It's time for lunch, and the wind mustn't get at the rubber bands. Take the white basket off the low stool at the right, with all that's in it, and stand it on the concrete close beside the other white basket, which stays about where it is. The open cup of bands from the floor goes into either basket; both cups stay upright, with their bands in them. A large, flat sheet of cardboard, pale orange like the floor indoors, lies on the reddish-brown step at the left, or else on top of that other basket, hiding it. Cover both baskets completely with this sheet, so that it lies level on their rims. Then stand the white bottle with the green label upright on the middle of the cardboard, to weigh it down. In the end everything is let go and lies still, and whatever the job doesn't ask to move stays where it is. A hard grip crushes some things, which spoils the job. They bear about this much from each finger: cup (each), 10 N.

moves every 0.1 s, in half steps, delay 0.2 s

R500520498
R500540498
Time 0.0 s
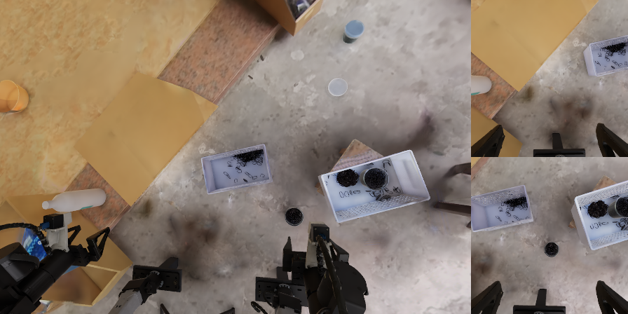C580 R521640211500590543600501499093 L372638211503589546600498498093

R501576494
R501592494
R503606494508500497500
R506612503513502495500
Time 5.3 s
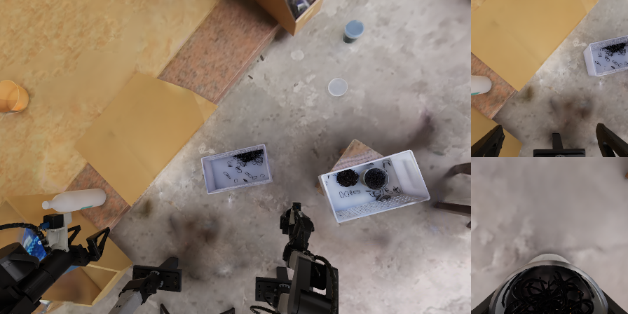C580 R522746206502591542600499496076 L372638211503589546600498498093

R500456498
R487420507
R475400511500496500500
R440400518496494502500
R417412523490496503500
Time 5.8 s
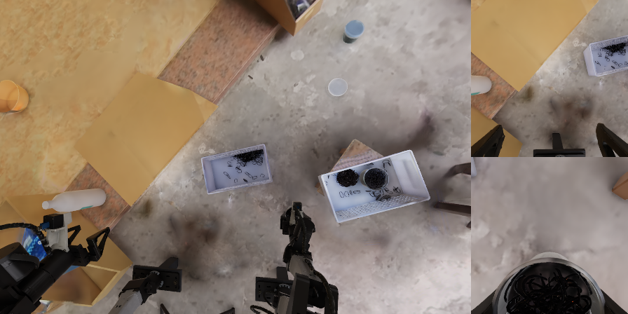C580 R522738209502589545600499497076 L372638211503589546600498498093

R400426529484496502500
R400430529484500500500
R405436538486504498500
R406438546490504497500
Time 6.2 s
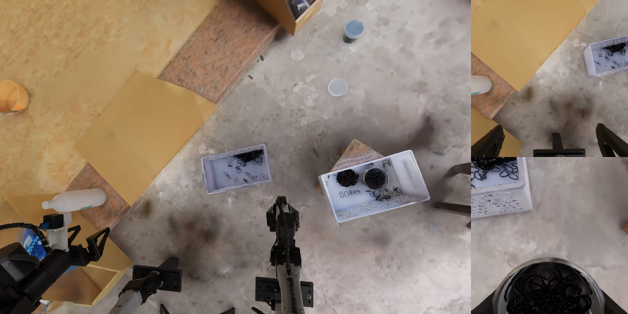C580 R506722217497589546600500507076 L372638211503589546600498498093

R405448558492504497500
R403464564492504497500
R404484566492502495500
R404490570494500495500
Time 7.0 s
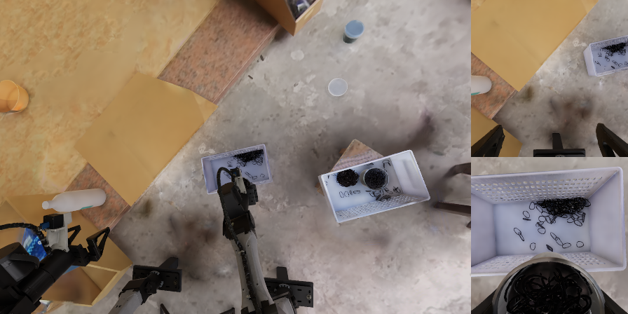C580 R467710241492591541599501516076 L372638211503589546600498498093

R427538564500496496500
R449564547
R482590522
R496598518
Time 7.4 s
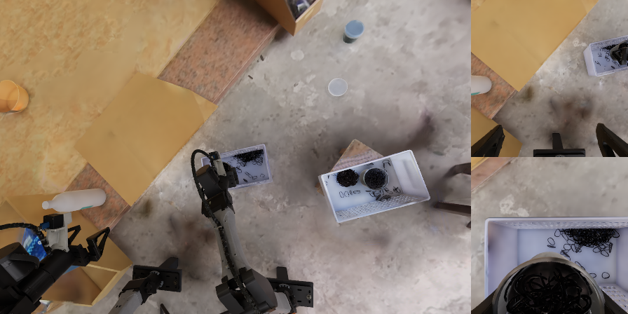C580 R450714254490590541598501520076 L372638211503589546600498498093

R500588518506502499500
R500580520510502501500
R502572518510502501500
R502566514508502501500
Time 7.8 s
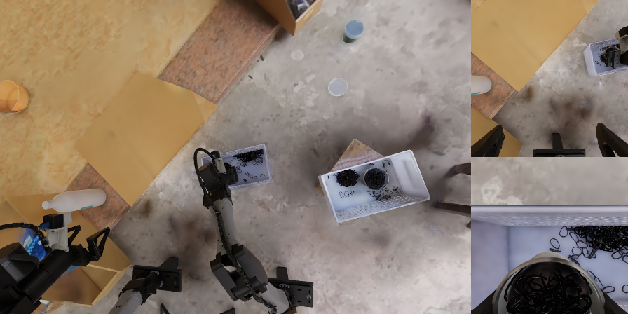C580 R448731255492592538598500520076 L372638211503589546600498498093

R502550514508502499500
R503538512508502499500
R505526513508502499500
R505518511506502499500
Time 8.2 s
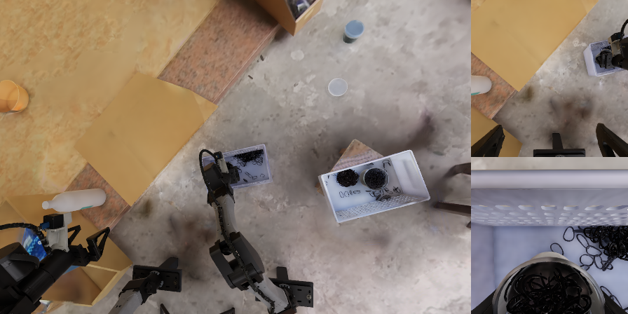C580 R448741255492592539598500520076 L372638211503589546600498498093

R505512509
R506508505
R506506505
R505504507
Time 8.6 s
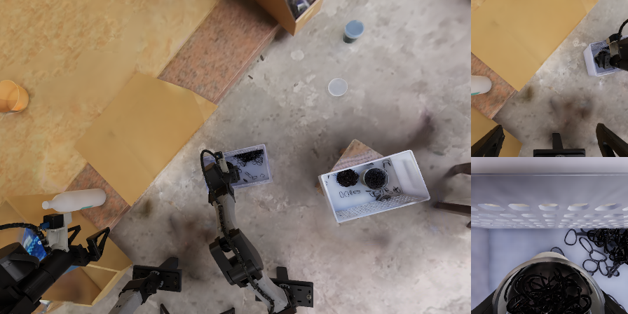C580 R448744256492591540598500520076 L372638211503589546600498498093

R506506505
R506506505
R506504503
R504502500
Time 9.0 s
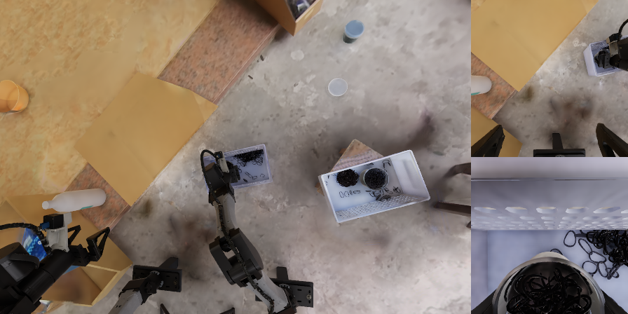C580 R448744256492591541598500520076 L372638211503589546600498498093

hold
hold
hold
hold
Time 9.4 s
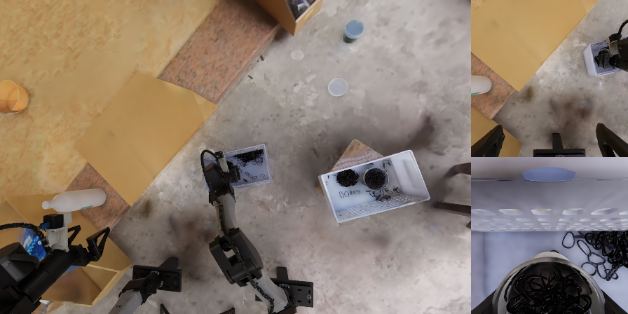C580 R449744257493591542598499519076 L372638211503589546600498498093

hold
R502500498500500500514
R502500498500500500514
R500500498500500500509
R500496502
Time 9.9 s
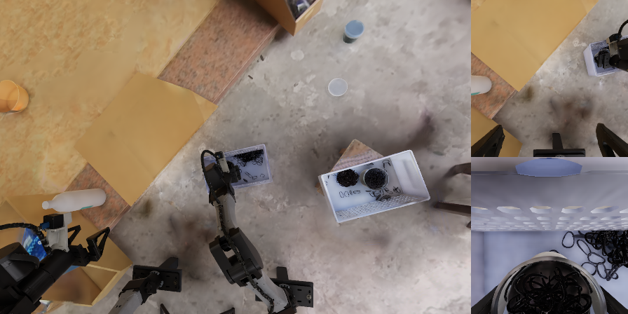C580 R449745256493591542598499519085 L372638211503589546600498498093

R500496502
R500496502
R500474502
R500454500
R500410500
R498366500
R508326501
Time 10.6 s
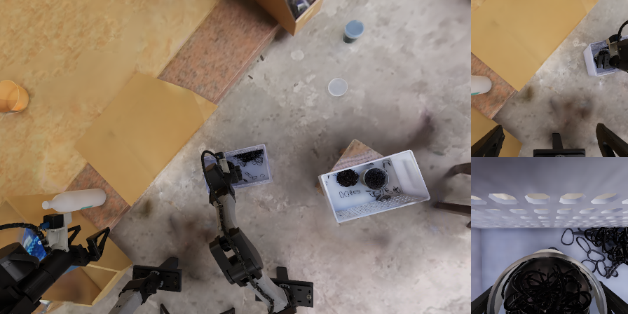C580 R449744255494591540598498519089 L372638211503589546600498498093

R523312494502498502500
R565340477498498498494
R603376459491496493494
R635412446485496490491
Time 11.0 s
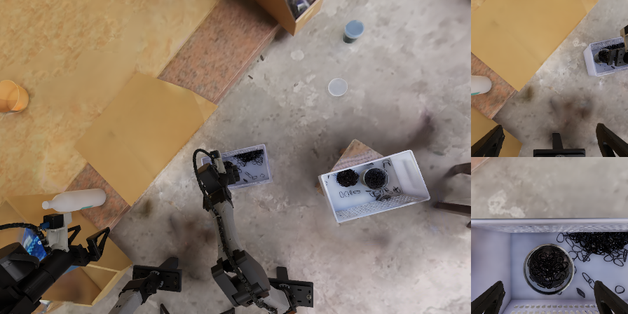C580 R450721256492590544598499519088 L372638211503589546600498498093

R643430441485492490494
R637430440487490493492
R631426442489486493494
R627420445490486495491
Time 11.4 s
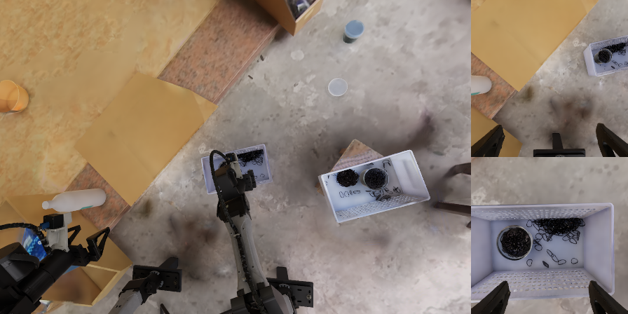C580 R471707250497592540598495517078 L372638211503589546600498498093

R625422443490484495494
R625428439489484495492
R624432437489482495494
R624434435487482495479
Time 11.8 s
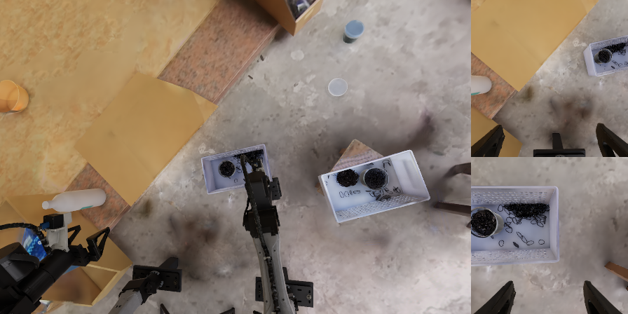C580 R495695244501593537598492518068 L372638211503589546600498498093

R622432435486482497482
R620428436488482497490
R617418444492480497500
R608416447494480497500
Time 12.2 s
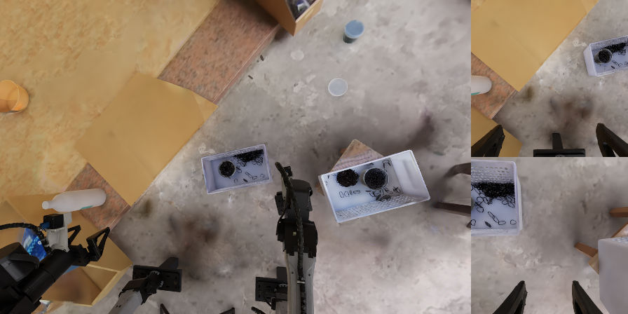C580 R518687236505595531597488519046 L372638211503589546600498498093

R600418450494480497500
R579446460494480499500
R562476470494482501500
R528512485493484505500
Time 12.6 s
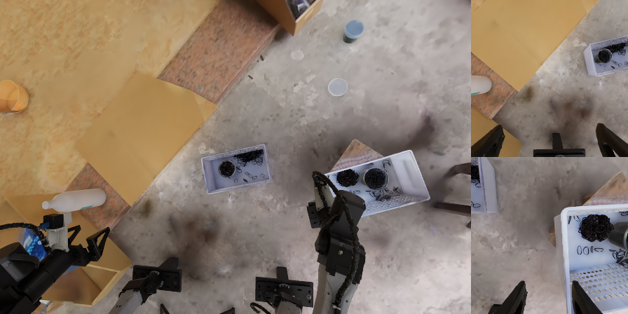C580 R540677230509595529597485521046 L372638211503589546600498498093

R504534498495486508500
R491534507497488508500
R489528509501492506500
R489516509501494506500
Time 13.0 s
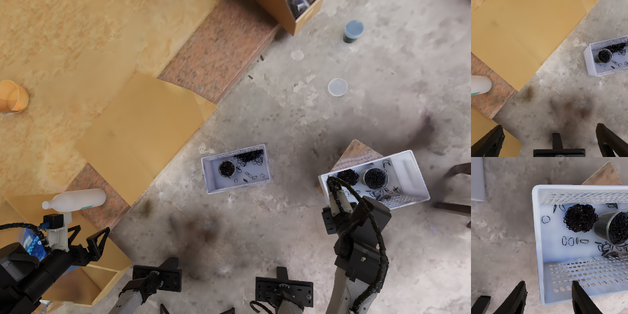C580 R548677227509596526595484525046 L372638211503589546600498498093

R489508507501494506500
R487504505501494506500
R488504503501494506500
R488504503501496506500
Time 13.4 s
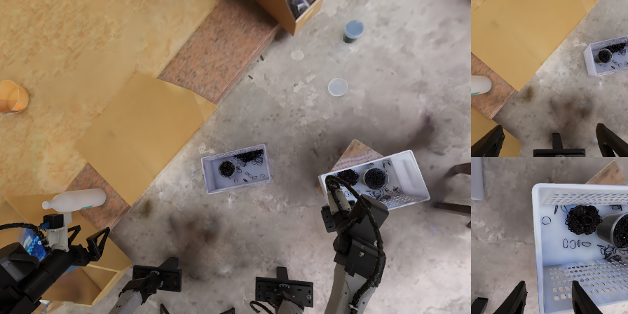C580 R548680228509596526595484527046 L372638211503589546600498498093

R486504500501496508500
R488504501499496506500
R490502499
R494502497
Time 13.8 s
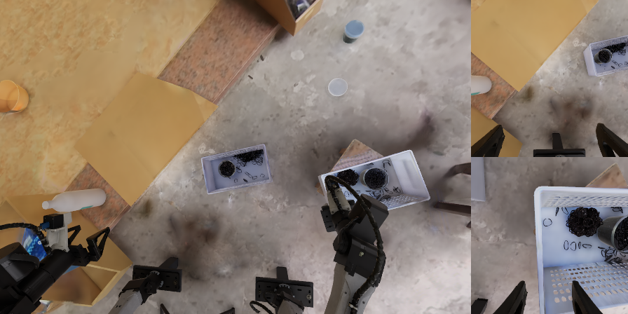C580 R548680228507596527595485528046 L372638211503589546600498498093

R494502497
R496502498
R498502498
hold
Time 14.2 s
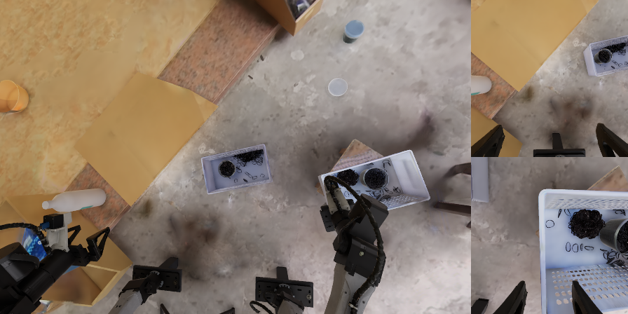C580 R547680228506596528595486529046 L372638211503589546600498498093

hold
hold
hold
hold
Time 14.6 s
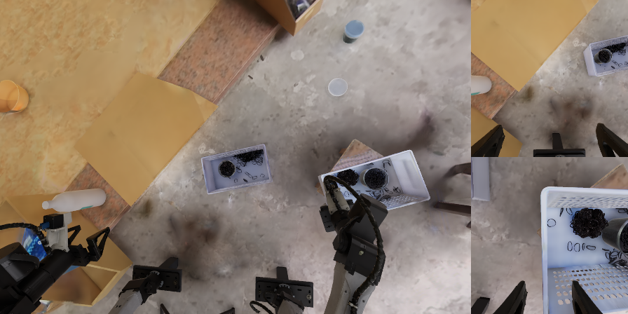C580 R546681228505596527595487529046 L372638211503589546600498498093

hold
R499516506
R498534514
R498560520502500500491
R501576526502502500491
R503568528504502498491
R505552533506504497500
R507530529508504497500
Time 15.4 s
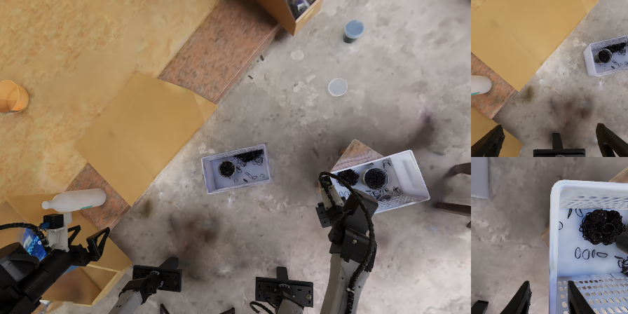C580 R545690229503597524595489531037 L372638211503589546600498498093

R508520523508504497500
R509512513506504497500
R507508507504504498500
R506506505
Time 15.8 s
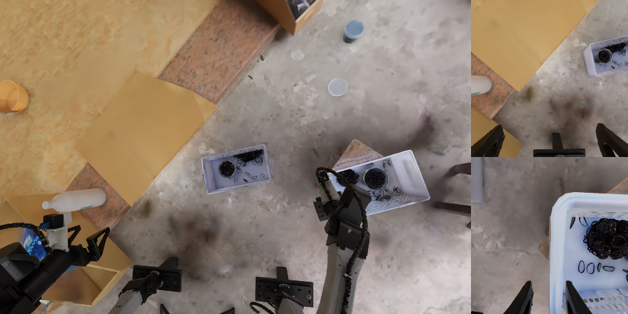C580 R545695232504597526594488531034 L372638211503589546600498498093

R506504505
R504504502502504498467
R504504502502504498467
R504504500500504498486
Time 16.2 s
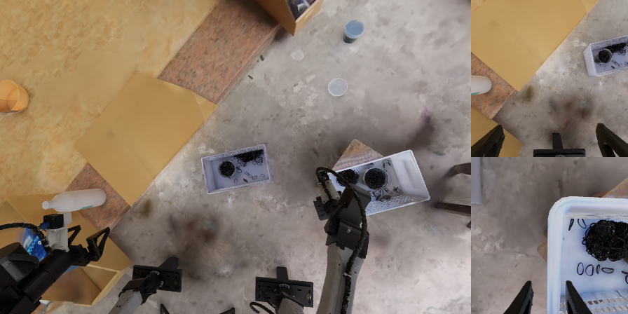C580 R545696233504596527594487531025 L372638211503589546600498498093

R502504500
R502504500
R502504500
R502498498
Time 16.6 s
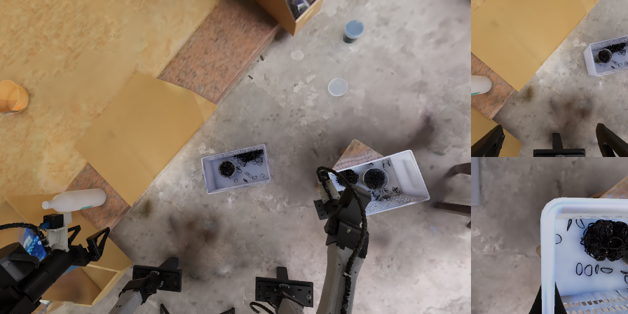C580 R546696233505596527595487529004 L372638211503589546600498498093

R500490496
R510458505505500494497
R517428514511500489497
R487404509513500487497
R459386504516502486497
R416392491518502486497
R390406480519504488497
R377434465517508490497
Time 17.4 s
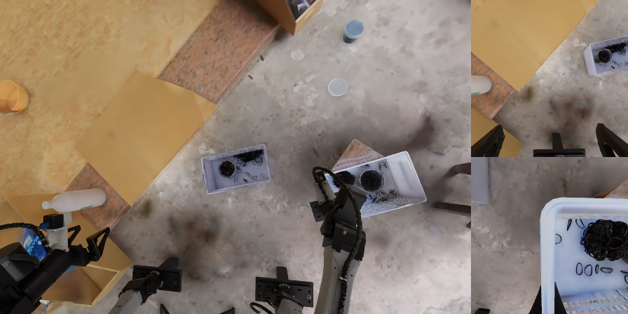C580 R540691232504597525595488530004 L372638211503589546600498498093

R376458456511514493497
R380466457509518493497
R385464461511520491497
R387464464515520492497
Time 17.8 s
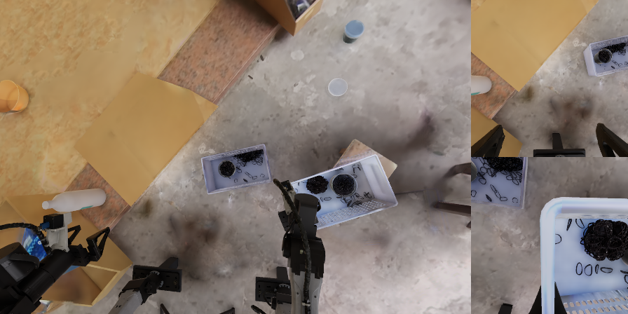C580 R515685225504596527593487534004 L372638211503589546600498498093

R389468462515522492497
R391478464515522492497
R393488468515524492497
R396506473515524492497
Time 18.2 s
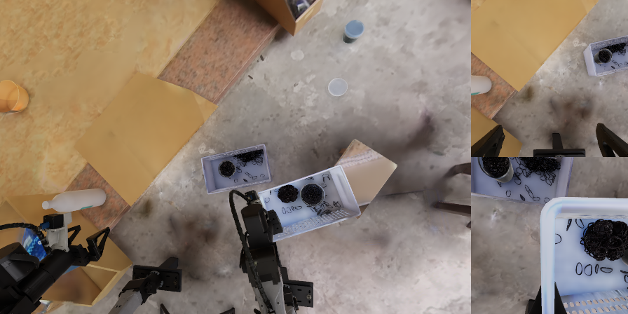C580 R490686217504597526593488534004 L372638211503589546600498498093

R398524479511524491497
R401542489511524491497
R399548501515522494497
R400554515521520496497
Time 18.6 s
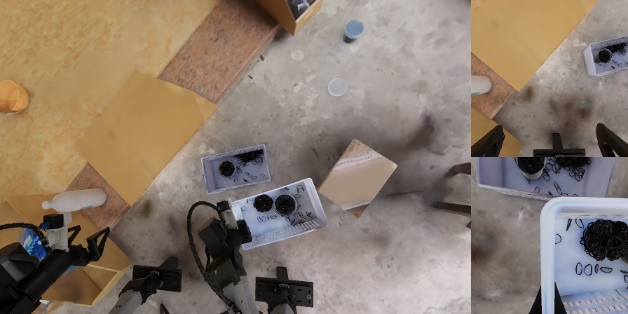C580 R468691208506597523594487531004 L372638211503589546600498498093

R398558527524518499497
R404564532524516499497
R408568532524516501497
R426566534522512500497
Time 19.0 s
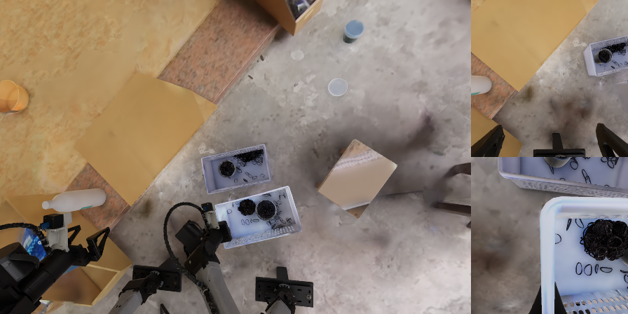C580 R451707204509597522595485527004 L372638211503589546600498498093

R440562536522510500497
R464550538520508498497
R478542540520506498497
R490528539520504498497
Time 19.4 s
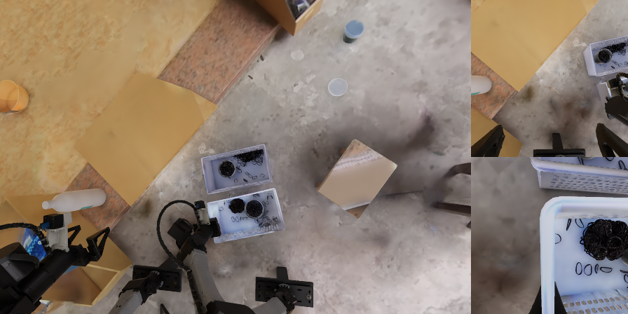C580 R439724203509597522596485523004 L372638211503589546600498498093

R494520538519502496497
R499516532517502496497
R501516524513502495497
R502512518508502497497
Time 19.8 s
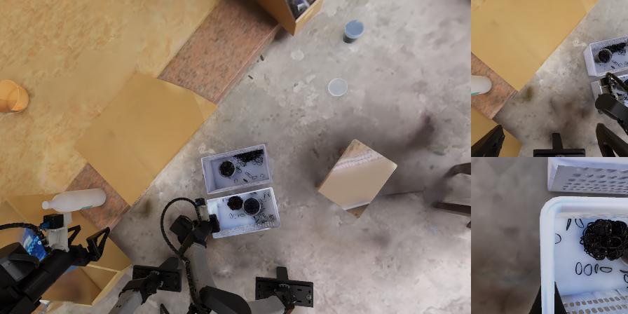C580 R436732205508597524597487521004 L372638211503589546600498498093

R500508514506502499497
R503504512
R505502511
R507500511
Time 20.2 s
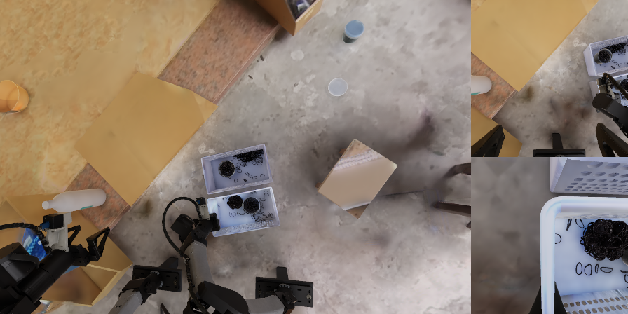C580 R435735205507596525597488520004 L372638211503589546600498498093

R507500509
R507500511
R507500509
R507500509
R505498507
R505498507
R503498506
R503498506
R503498506
R503498506
R501498506
R501498506
R501498506
R501498506
R502498504
hold
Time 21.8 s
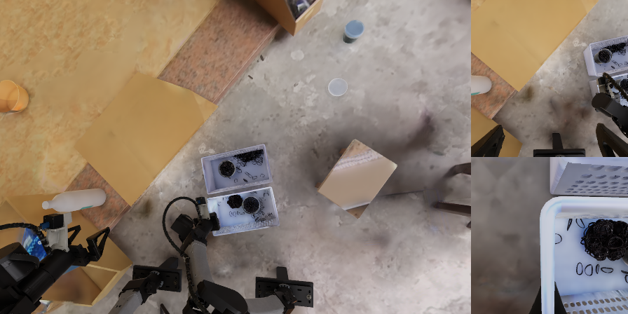C580 R435735206507596526597487520004 L372638211503589546600498498093

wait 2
R500498502502500500514 L496508520502494500500
R500500502502500500511 L490514539504490500500
R498500500500500500526 L482530576508478501495
R493504491494500503518 L478542606512472501495
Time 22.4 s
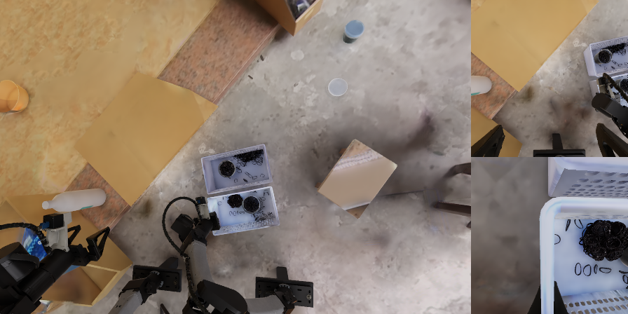C580 R436735207509595529597485520011 L372638212502589546600498499093

R490484483493500505511 L475554634518462502494
R488466477493500505500 L474556648524456501500
R488426464493500505500 L475556656532450499494
R484386460493500507500 L479556659538446498495
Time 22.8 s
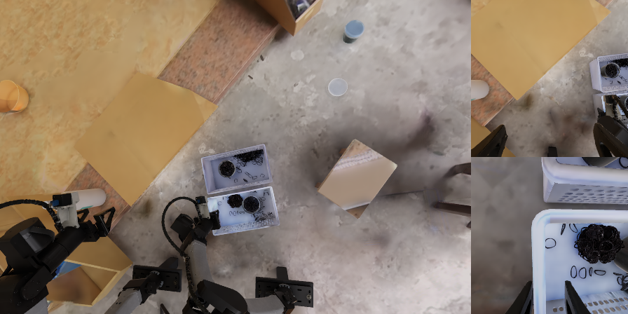C580 R437735208511595530597483519032 L370647226497588547599498510087

R498352460497502512500 L485560655545442497493
R520342462498504514500 L489562654549440493495
R568364467499508512500 L498566647555438490493
R608392469497510506500 L503568643560436486495
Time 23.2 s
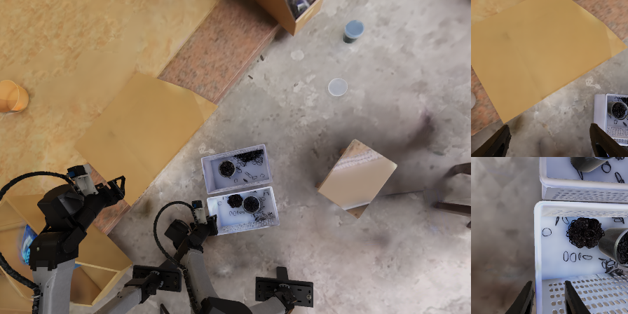C580 R437720205510595531597484520032 L369661247486583555595495532080

R634416474496510504500 L510568628564434481493
R635420482498508504500 L516566616569434477495
R627418484499504506505 L518560592573436474492
R621416483499502508505 L520556577575438472495
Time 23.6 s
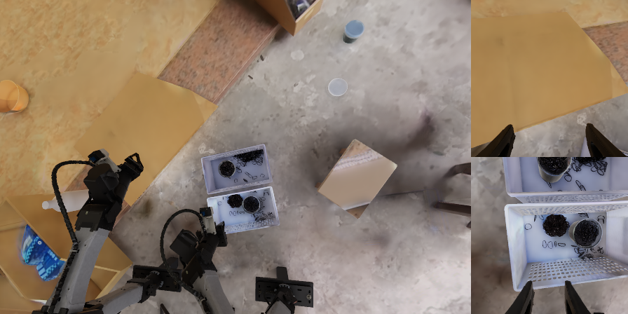C580 R452702204508594533598487513032 L373679265474572564582482554071

R619420483499500508505 L520550554576440468493
R619426481497498508500 L522546543578442464495
R617430476497496508500 L520542520579444462493
R615430476495494508500 L519540506579448460495
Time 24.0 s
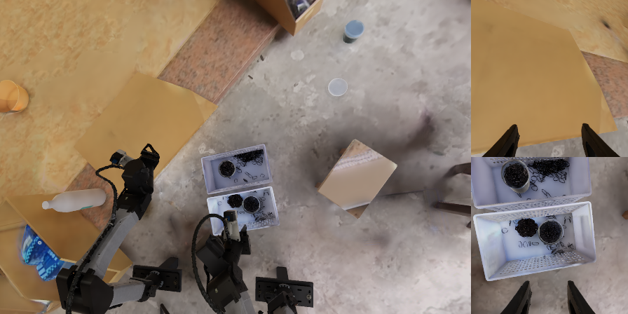C580 R474686205508593537599490505038 L378695273463557573563457565063

R609430476495494508500 L517536488577450458482
R603426479497492510500 L516530480579452456484
R596416486503490512500 L512526465577456454491
R594414488504488515500 L509526453578458452500
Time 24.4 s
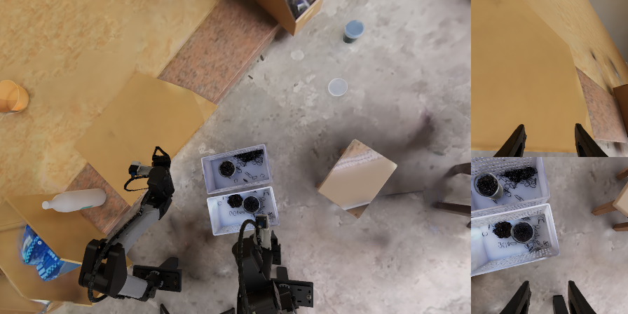C580 R497675205510592537599490498039 L383707273455541579539430559047

R586416489506486515505 L504528440576458450500
R574422490506482515505 L501528434576458450500
R555434494507480513500 L494538429573460454500
R540446498504480515500 L488546426569460455500
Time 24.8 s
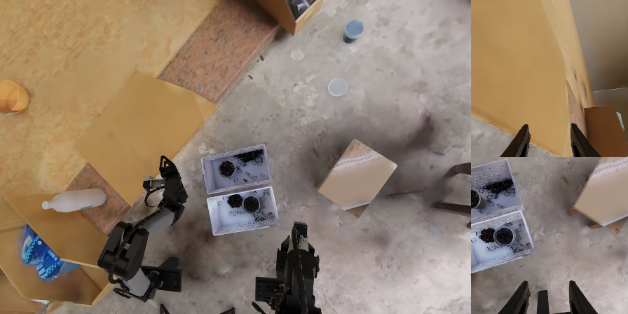C580 R519661204511592539599492490042 L386715265447526581513409539042

R522460500504480515500 L480556447549462471500
R512464501507482513500 L475560467530466483500
R498472502507484513500 L477550489517472494500
R492476503509486511500 L480546496506478499500
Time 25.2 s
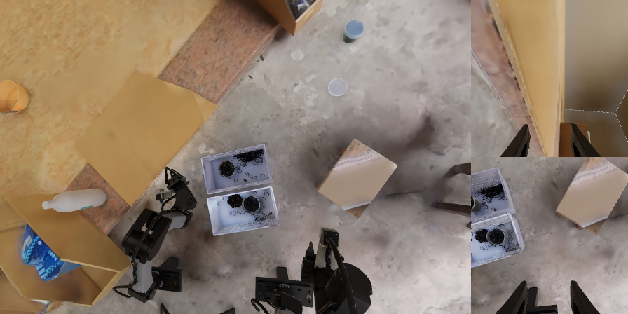C580 R531653204509592539599494492043 L386725256438516577493401516042

R483484504507488511500 L485538492500484502500
R479488506507490511500 L485534488495488506500
R477488508509492509500 L487528487493492505500
R479488508509494509500 L489522487493492505500
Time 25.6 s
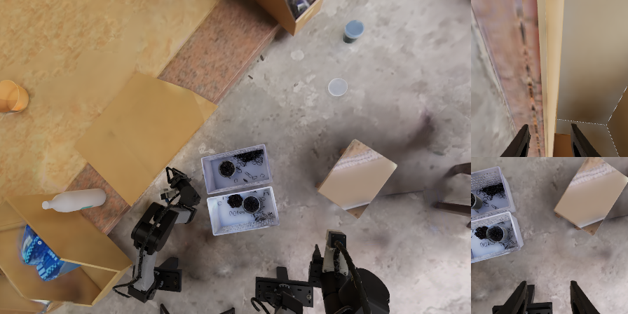C580 R533652203506592539600495495043 L384731257432513572490401509042

R479486508509494509500 L491516489494494503500
R479486508509494509500 L493516489496494504500
R481488506509496507500 L493516491496496504500
R487490505508498505500 L493514491496496504500
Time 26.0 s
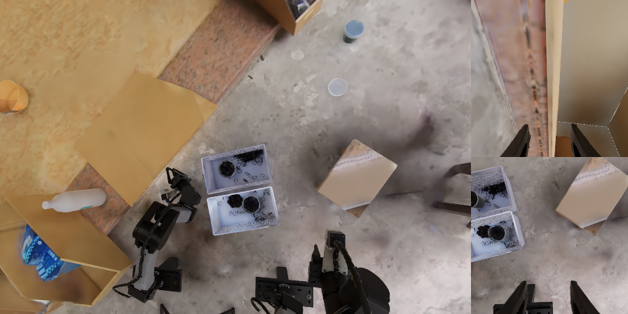C580 R533651203505592539600497496043 L384732256431513571491401509042

R492492501506498503500 L493514491496496504500
R498494502 L495510493
L498506496
hold
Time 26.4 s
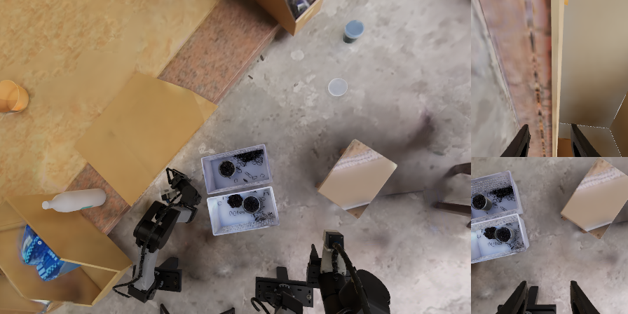C580 R531650204501591541600500498043 L383733255429513570491401510042

hold
hold
hold
L489498511
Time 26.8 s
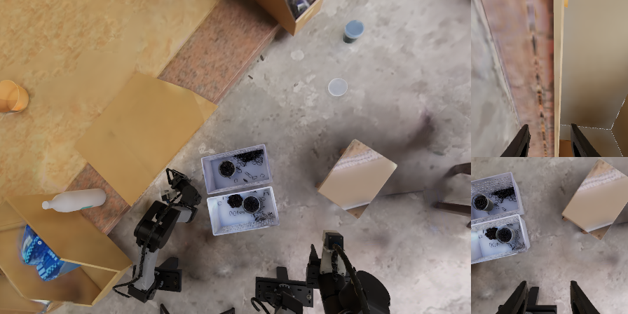C580 R530650204501591542600500498043 L383734255429513569492401511042

L478498522
L468496537498502500494
L457498546498504500494
L461498542498506500494
L472500537496508502500
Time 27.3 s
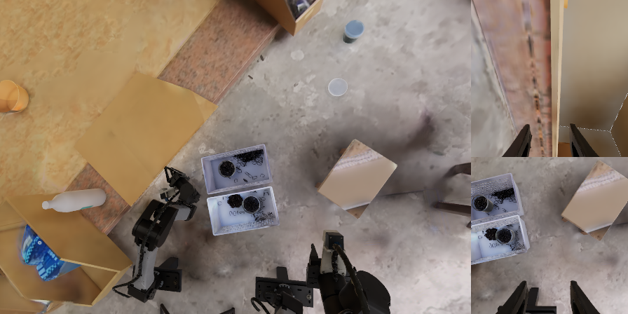C580 R531650204501591542600500498043 L380733258428513568491401510039

L487500529496508502500
L493500523498508502500
L498502516498506500500
L499502510498506500500
